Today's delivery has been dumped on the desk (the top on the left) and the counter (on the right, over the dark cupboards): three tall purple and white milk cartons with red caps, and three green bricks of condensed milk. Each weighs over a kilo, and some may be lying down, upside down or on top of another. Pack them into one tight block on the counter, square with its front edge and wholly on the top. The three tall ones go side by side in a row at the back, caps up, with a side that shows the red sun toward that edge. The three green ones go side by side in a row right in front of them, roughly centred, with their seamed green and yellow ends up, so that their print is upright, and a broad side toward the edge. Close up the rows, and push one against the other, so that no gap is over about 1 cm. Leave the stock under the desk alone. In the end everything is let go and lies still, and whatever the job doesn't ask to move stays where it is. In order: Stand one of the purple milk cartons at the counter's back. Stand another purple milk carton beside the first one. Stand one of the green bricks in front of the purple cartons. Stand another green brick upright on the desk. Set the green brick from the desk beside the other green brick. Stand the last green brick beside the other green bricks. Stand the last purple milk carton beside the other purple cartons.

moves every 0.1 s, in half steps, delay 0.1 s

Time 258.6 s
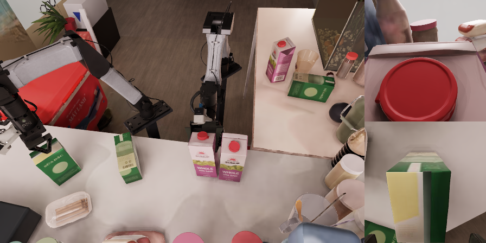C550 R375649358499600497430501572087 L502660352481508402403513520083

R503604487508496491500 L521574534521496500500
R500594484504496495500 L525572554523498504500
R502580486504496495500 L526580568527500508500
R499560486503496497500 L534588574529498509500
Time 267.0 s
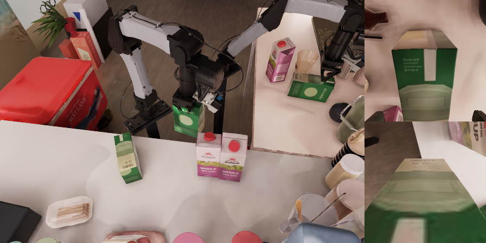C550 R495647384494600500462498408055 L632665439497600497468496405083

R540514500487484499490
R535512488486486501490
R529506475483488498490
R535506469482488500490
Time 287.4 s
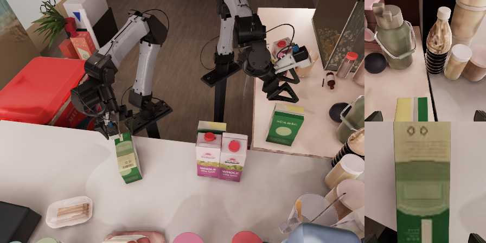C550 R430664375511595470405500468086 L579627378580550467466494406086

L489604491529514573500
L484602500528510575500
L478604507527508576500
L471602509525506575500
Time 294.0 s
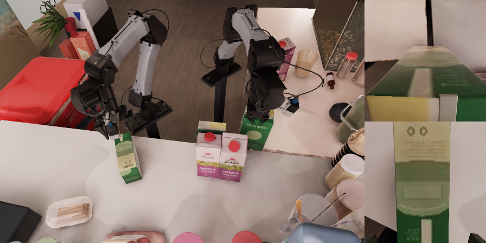C550 R430664375511595469405500468086 L552659376510599492477495403054

L474416488470490492490
L479410487470492492490
L485408487468492491490
L488410487468492491490
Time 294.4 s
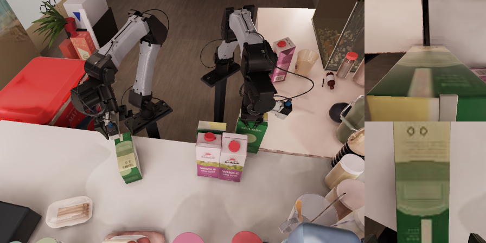C550 R430664375511595469405500468086 L547660375510599491479493403054

L489410488470492492490
L486408488470492492490
L486408485470494492490
L491406486470494492490
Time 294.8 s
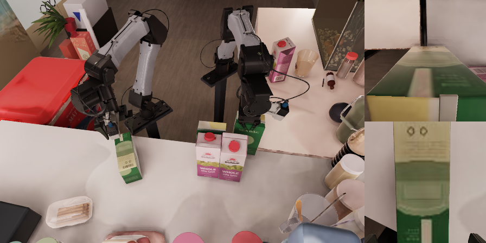C550 R430664375511595469405500468086 L545662375510599490480493402054

L496404489471494491490
L501404490471494491490
L504404490471496491490
L504404490471496491490
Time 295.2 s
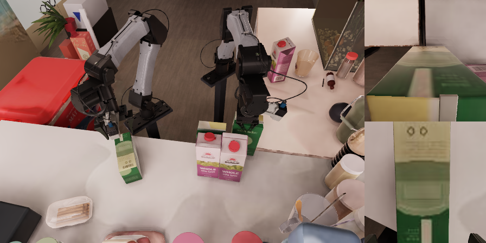C550 R430664375511595469405500468086 L544662374510599490481492402054

L504404490471496491490
L502408491473496492490
L501420490474498493490
L502438489480498496490
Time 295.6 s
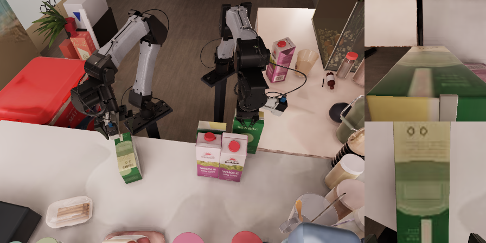C550 R430664375511595469405500468086 L544654375513598484482486403054

L504462490487500497490
L504486493
L503504497
L500508497
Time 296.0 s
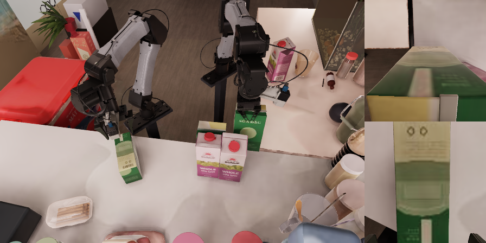C550 R430664375511595469405500468086 L545649373515596478482480404054

L500508497
L500508497
L500508497
L500508497
L500508497
L500508497
L498508499
L501506498
L494518495
L488528492
L482542490503500503490
L477558493509498502490
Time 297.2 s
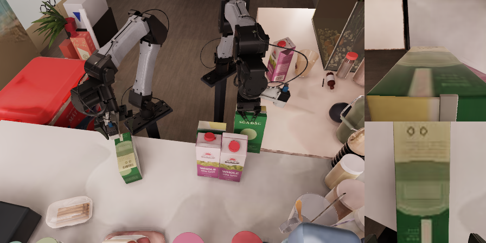C550 R430664375511595469405500468086 L544648371515595474481477405054

L477570502513496503490
L479576503516496503490
L486574501514496502490
L487570499514496502490
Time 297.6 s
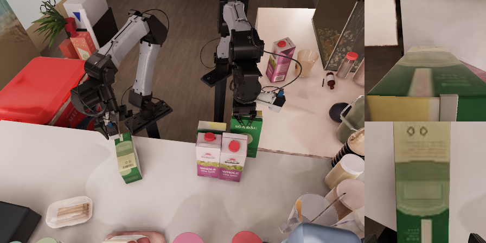C550 R430664375511595469405500468086 L541652369515595474482477405054

L487566499511498502490
L487562499511498502490
L486562501510498504490
L487556499510498504490
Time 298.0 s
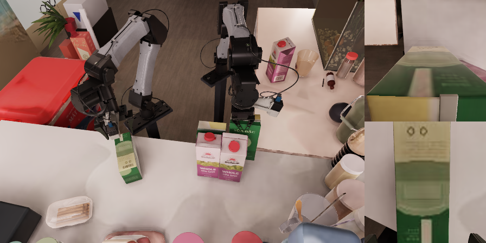C550 R430664375511595469405500468086 L540655369515596475482478404054

L486556501510498504490
L486556498507496504490
L487554499507496504490
L486550501507496504490
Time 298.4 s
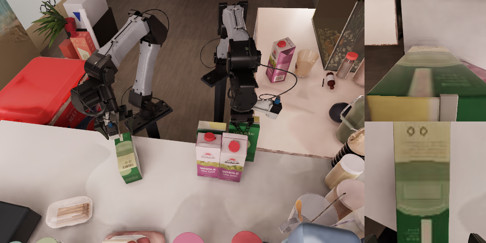C550 R430664375511595469405500468086 L540658369515596476482479404054

L489542501507498504490
L489542501507498504490
L489542501507498504490
L489542501507498504490
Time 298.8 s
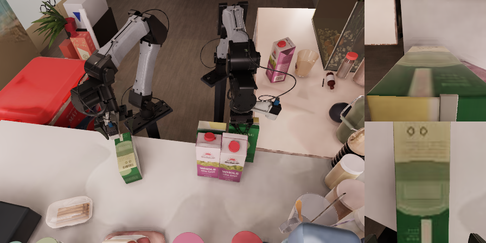C550 R430664375511595469405500468086 L540659369515596476482479404054

L490536502507498504490
L492526503506498505490
L495512503
L496502505
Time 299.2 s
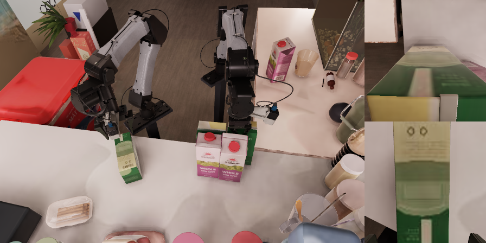C550 R430664375511595469405500468086 L539663368515596478483481403054

L496502505
L497502503
L497502503
L499502504
L499502504
L499502504
hold
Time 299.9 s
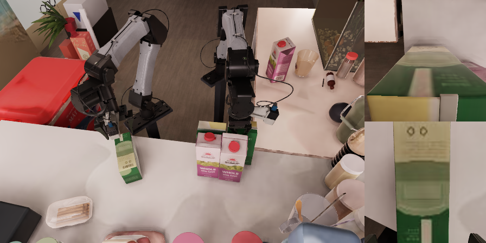C550 R430664375511595469405500468086 L539663368515597478483481403054

hold
hold
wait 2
R508514499501496498500 L499504507501502498518
R517528499504494498500 L501506511503500500518
